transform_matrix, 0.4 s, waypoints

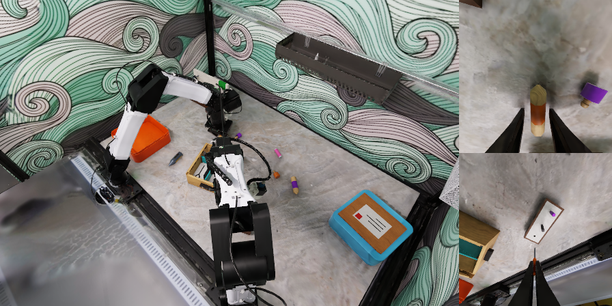R 166 -96 115, -1 1 -100, -59 -81 0, 5. L 431 199 16, 16 6 -99, 34 -94 0, 40. Camera -96 -360 821, 46 44 -77, 69 -72 0
right matrix: 0.809 -0.587 -0.006 0.166 -0.587 -0.809 0.010 -0.096 -0.011 -0.005 -1.000 0.115; gripper: 0.005
left matrix: 0.928 0.336 0.161 0.431 0.331 -0.942 0.057 0.199 0.171 0.001 -0.985 0.016; gripper: 0.040

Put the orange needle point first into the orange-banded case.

right gripper: 0.000
left matrix: 0.928 0.336 0.162 0.432 0.331 -0.942 0.057 0.199 0.172 0.001 -0.985 0.016; gripper: 0.010
